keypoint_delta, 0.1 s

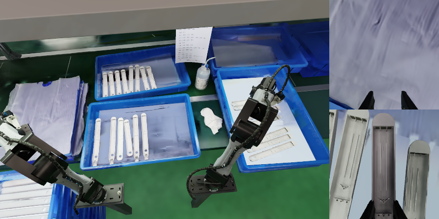R 475 835 516, 45 88 14, 34 -2 -94, 25. L -633 774 370, -25 88 41, 84 -1 54, 36. Camera 939, -2 84 55, 100 2 0

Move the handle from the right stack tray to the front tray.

R498444500506498492498499512 L500500500496500498504500503
